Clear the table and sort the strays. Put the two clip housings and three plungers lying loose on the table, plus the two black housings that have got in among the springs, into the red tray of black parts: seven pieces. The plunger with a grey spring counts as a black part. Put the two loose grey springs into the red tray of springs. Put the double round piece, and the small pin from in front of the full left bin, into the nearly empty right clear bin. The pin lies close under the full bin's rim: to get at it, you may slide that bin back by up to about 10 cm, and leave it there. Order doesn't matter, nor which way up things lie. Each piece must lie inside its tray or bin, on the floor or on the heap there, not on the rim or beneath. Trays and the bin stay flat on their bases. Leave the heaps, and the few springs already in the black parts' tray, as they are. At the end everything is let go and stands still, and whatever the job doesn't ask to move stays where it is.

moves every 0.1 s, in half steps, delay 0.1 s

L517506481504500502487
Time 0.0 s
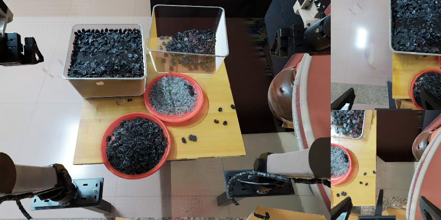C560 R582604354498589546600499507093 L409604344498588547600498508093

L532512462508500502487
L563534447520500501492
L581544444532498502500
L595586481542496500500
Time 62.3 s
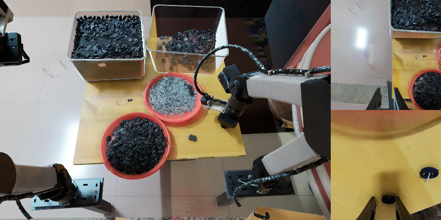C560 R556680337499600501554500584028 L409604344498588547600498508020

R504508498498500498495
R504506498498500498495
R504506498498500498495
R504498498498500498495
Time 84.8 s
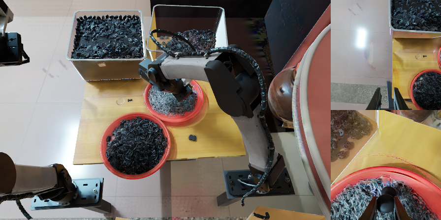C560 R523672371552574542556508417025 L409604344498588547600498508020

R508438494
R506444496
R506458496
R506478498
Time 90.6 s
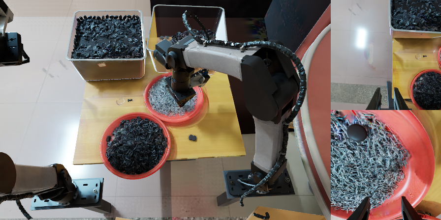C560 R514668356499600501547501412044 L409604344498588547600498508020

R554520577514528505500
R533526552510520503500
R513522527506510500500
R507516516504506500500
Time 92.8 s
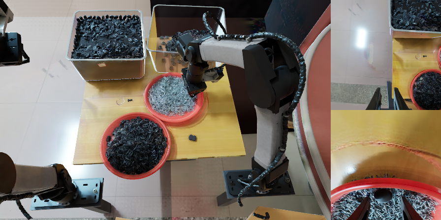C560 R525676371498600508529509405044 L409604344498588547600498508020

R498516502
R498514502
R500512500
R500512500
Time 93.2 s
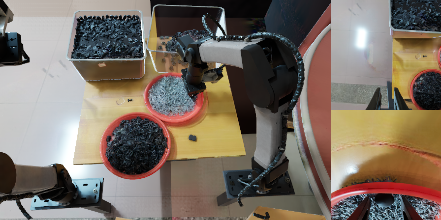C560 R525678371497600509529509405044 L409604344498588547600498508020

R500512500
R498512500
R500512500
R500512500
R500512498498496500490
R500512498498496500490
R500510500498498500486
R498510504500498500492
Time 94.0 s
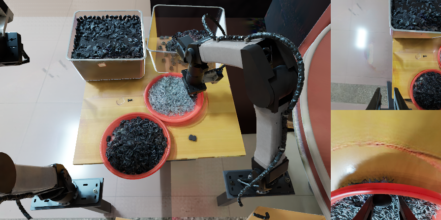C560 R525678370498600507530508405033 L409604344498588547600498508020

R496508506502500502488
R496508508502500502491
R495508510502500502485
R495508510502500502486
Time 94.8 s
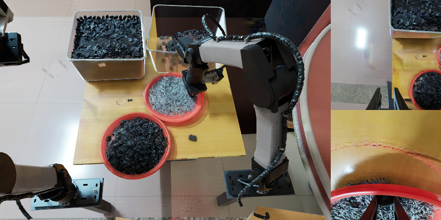C560 R525678369498600506531506405024 L409604344498588547600498508020

R494430492
R493414478
R496414470
R495412472
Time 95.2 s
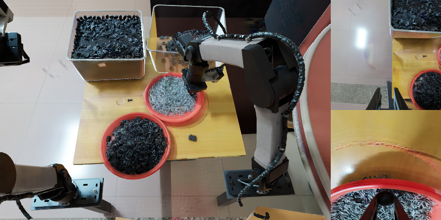C560 R525675369499600506531506405024 L409604344498588547600498508020

R493424480504500504490
R491436486
R494446490
R492448492504502504490
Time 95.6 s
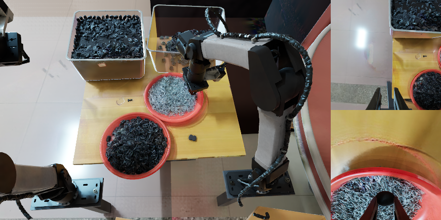C560 R525672367499600506531506405024 L409604344498588547600498508020

R492448494506502504490
R492448494506500504490
R492452496506500504490
R496468498
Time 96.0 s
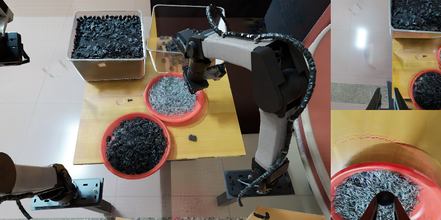C560 R525668367498600507531508405024 L409604344498588547600498508020

R502488496
R504504496
R502506498
R500506500
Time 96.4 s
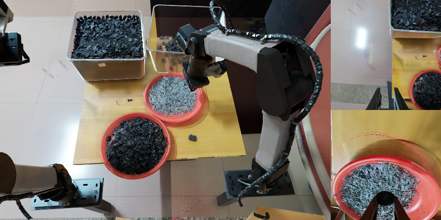C560 R524664367497600509531509405024 L409604344498588547600498508020

R500506500
R500506500
R500506500
R500506500
R500506500
R500506500
R500506500
R483502485498490498490
R466500470496480496490
R429498438494466496490
R406496415494456494490
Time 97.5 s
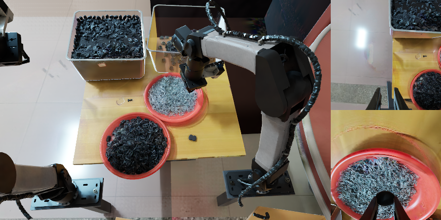C560 R521664364497600508536509407023 L409604344498588547600498508020

R387494400494454494490
R383494398494456494490
R385500398494460494490
R389506397492464492490
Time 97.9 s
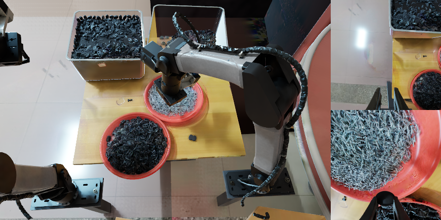C560 R500663347496600506559507420023 L409604344498588547600498508020

R391516397492464492490
R389522397492462492490
R405532409492464492490
R422538422492466490490
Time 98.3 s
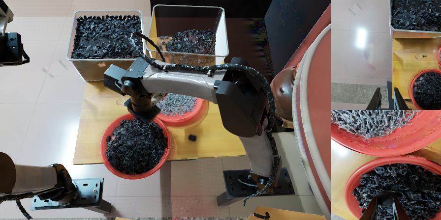C560 R479665330497600504577505436023 L409604344498588547600498508020

R453536448492476492490
R472530465492480492490
R493516484492488494490
R496508492492492496490
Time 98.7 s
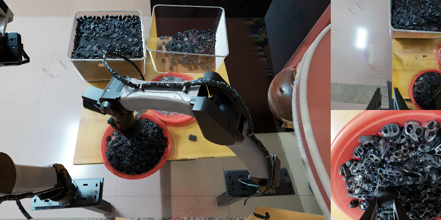C560 R470670321499600503584502446023 L409604344498588547600498508020

R502504494492496498514
R502504494492496498513
R504506494494498498512
R504506494494498496500
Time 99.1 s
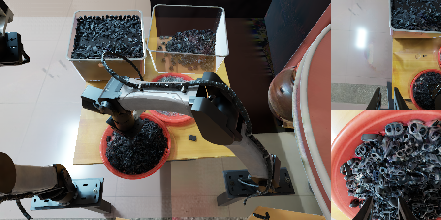C560 R469670321499600502585502448035 L409604344498588547600498508020

R502506496494498496500
R502506496
R502504498
hold
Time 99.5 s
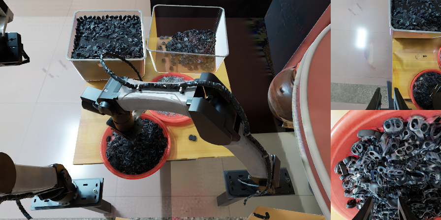C560 R470671320500600500586499449035 L409604344498588547600498508020

hold
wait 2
R499480514502490502492
R497462524502478504492
R494456542504446506495
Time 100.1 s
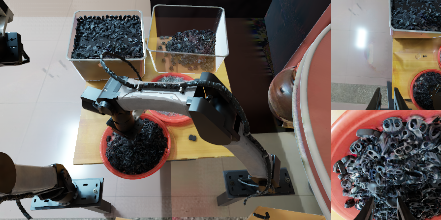C560 R470670320500600499587499451030 L409604344498588547600498508020

R495462554506418508500
R497476568510392505500
R496486578512378505500
R490496589512368505500
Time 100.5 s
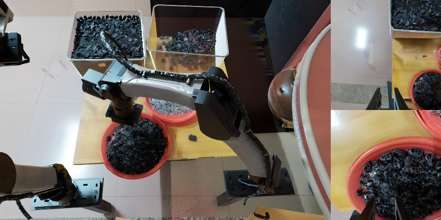C560 R468664329495600501599505485028 L409604344498588547600498508020

R489502593514364507500
R488510589514362507500
R488516581512360509500
R480522579515358511500
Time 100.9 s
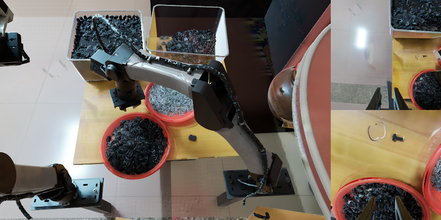C560 R468664345491600503589507546028 L409604344498588547600498508020

R478530579517358511500
R479536569517370511500
R481538561517384511500
R482528541514410509500
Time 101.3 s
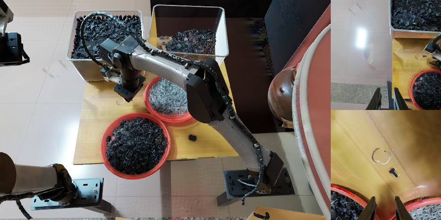C560 R467670358486599502544504590028 L409604344498588547600498508020

R479518529511432511500
R479506515509456512500
R476500509505474512500
R480498507503488510500
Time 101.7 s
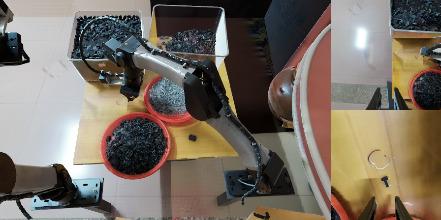C560 R467673362485599501514501599028 L409604344498588547600498508020

R482498505502494508500
R484498505500496508500
R484500505500498508500
R486500505500500506500
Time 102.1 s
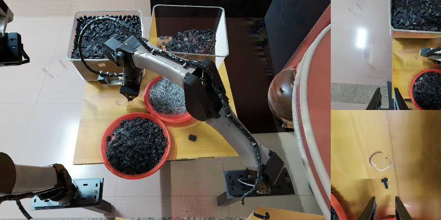C560 R466673362484599501510500600028 L409604344498588547600498508020

R490500505
R494500502
hold
hold
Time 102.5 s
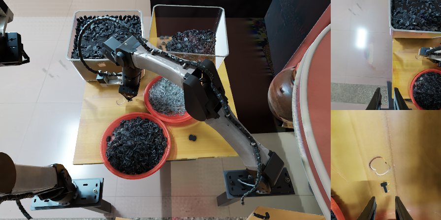C560 R465673362481598501509500600028 L409604344498588547600498508020

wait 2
R504514498500492500500
R506526496500484500500
R510538494500480500500
R508534494500480500500
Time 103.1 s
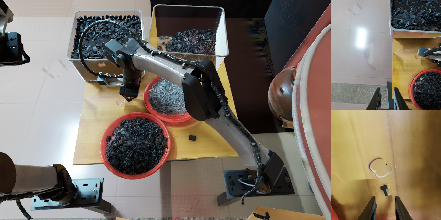C560 R465677362482598500506501600028 L409604344498588547600498508020

R500520498502484504500
R496510500504488504500
R496514500504492504500
R496518500502494502500
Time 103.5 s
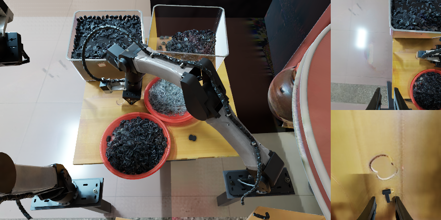C560 R466680361482598499500501600028 L409604344498588547600498508020

R496520500
R498524500
R504522496500496498495
R504522494500498498495
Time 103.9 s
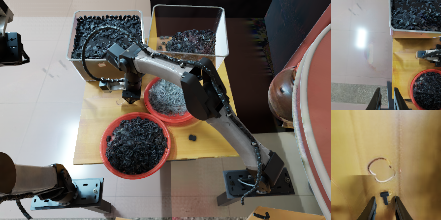C560 R465680362480598500499500600027 L409604344498588547600498508020

R506522494500498498495
R506522496500498496495
R506520496500498496495
R508520496500498496495
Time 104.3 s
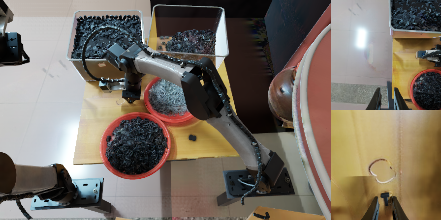C560 R465680362479598499499500600020 L409604344498588547600498508020

R508520496500498496495
R508518496500498494495
R510518495500498494495
R510518495500498494495
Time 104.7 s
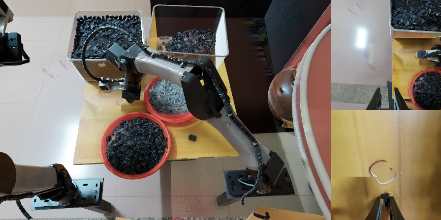C560 R464680362478598499499501600013 L409604344498588547600498508020

R510506497500498494495
R510496497500498494495
R510472497500500494495
R508448498500500494495
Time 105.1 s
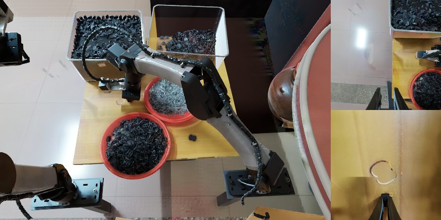C560 R464680362479598499498501600009 L409604344498588547600498508020

R506430498502500496495
R506416498502500498509
R510430494
R510442494
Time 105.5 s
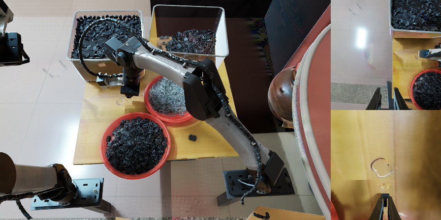C560 R464672363479598500498499600009 L409604344498588547600498508020

R512466491
R512480491498500494500
R512486491
R506484496
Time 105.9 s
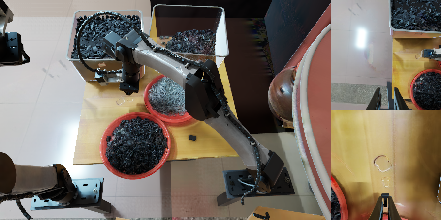C560 R465669362480598499498500600009 L409604344498588547600498508020

R502480498
R502480500
R502482500
R502490498
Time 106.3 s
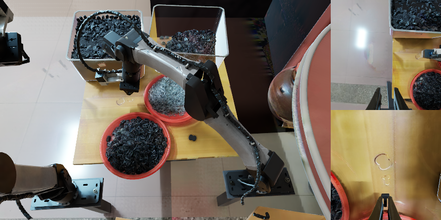C560 R465668362481598499498500600009 L409604344498588547600498508020

R500490498
R498490500
R498490502
R498492502
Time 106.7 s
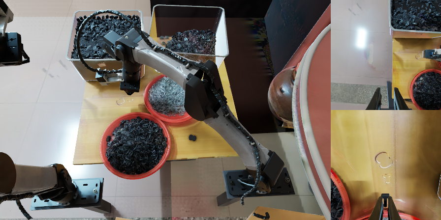C560 R466667362482598499498501600009 L409604344498588547600498508020

R498494502
R498494500
R498494502
R500496500
R498496500
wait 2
R511458511506508510500
R521418523511514517500
R544362542519528529500
R556314569530542543500
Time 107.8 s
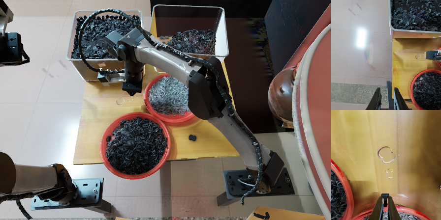C560 R469664361481598500501500600009 L409604344498588547600498508020

R570322587532556546500
R575350594530562545500
R575404602524568541500
R574444608520574539500
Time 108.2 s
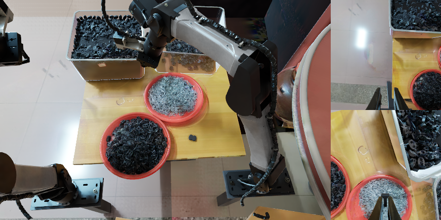C560 R483636373464591522528488595009 L409604344498588547600498508020

R578462622520576537500
R581456632522576537500
R583452646526570533500
R590456650527564527500
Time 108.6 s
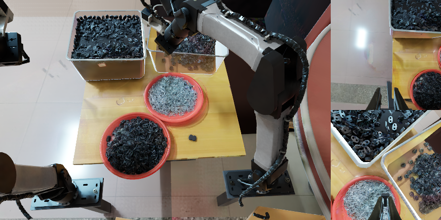C560 R498633389464584541563489577009 L409604344498588547600498508020

R587494646525558521500
R581530644523554517500
R563588629502538504500
R552638612480522491500
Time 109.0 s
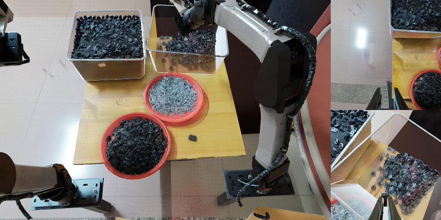C560 R513630410472575559583489554009 L409604344498588547600498508020

R536660586467510486500
R531658561463504484500
R521632529467500486500
R513612515473498487500
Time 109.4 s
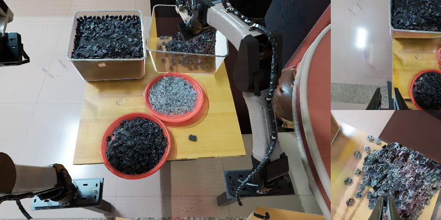C560 R520654425482585550587490548009 L409604344498588547600498508020

R508590504478498491500
R506576502484498493500
R506564502488498495500
R508556502490498497500
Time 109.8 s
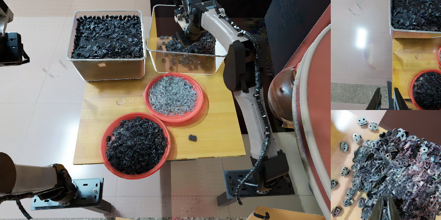C560 R521666426486590541587491549009 L409604344498588547600498508020

R506542506492498496500
R504532506
R504526504496498498523
R504526500496498498523
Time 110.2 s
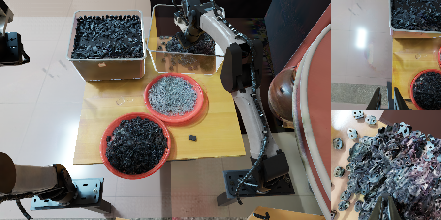C560 R521669427487591539586492550014 L409604344498588547600498508020

R504526500496498500513
R504526500
R504526500
R500526500
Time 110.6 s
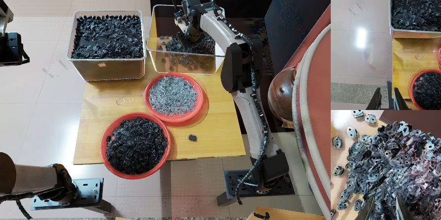C560 R522669427487591538586491550031 L409604344498588547600498508020

R498522500
R496512500
hold
R498494502
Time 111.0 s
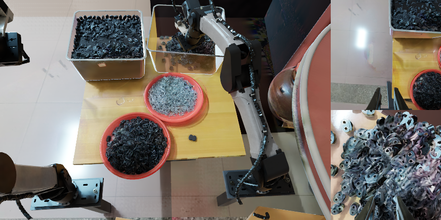C560 R522673427487592536586492550031 L409604344498588547600498508020

R498494502
R500494500
R500492500
R500492500
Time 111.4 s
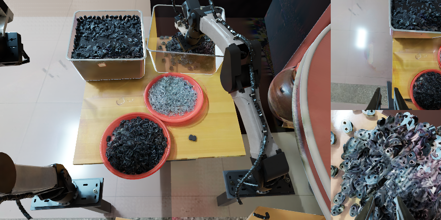C560 R522673427486592536586493551031 L409604344498588547600498508020

R500490502
R498490502
R498490502
R500490502
R500490502
R498442502510500503506
R498392502520500507506
R499306490537500514500
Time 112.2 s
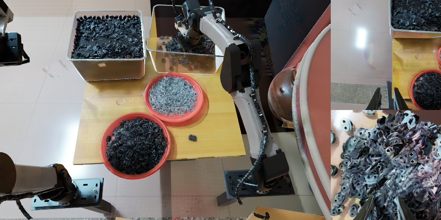C560 R522673426487592536586493551035 L409604344498588547600498508020

R497228486555500519500
R495228474563500523500
R494266464563502525500
R493354432543496516500
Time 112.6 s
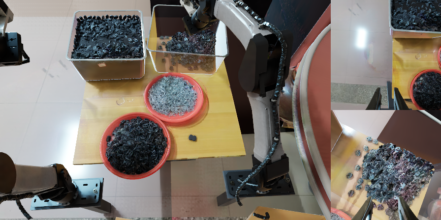C560 R524638421479581555587489549037 L409604344498588547600498508020

R486418413524490507500
R484474387504478494500
R487500364489470485500
R492528350479462477500
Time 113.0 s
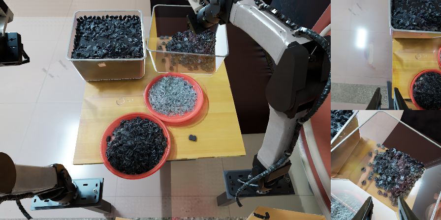C560 R523626405474575561584486553037 L409604344498588547600498508020

R496552340469460472500
R502576334462458466500
R503588332460458464500
R509596331460462464500
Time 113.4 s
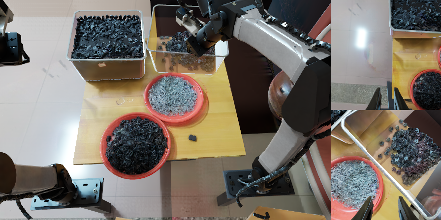C560 R522633381474586544569485571037 L409604344498588547600498508020

R512596333464464466500
R516596341466468468500
R518598347470470469500
R519600353473474471500
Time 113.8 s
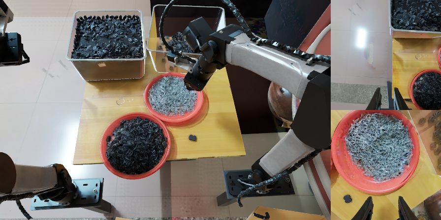C560 R522649355483596520551491585037 L409604344498588547600498508020

R521602355475476471500
R518588375481482475500
R515574395487486481500
R510550429493494488500
